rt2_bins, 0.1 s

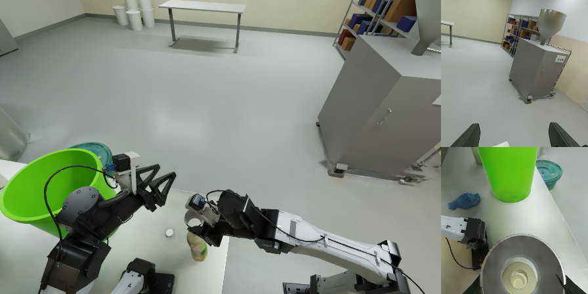R 120 124 327, 23 83 -52, 96 -27 -1, 53. L 185 209 470, 84 -54 -1, -52 -81 26, 65. Camera -105 51 884, 69 3 -72, 7 -100 3

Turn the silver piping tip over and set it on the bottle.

0 128 128 128 128 128 128 220 128 128 128 128 128 128 73
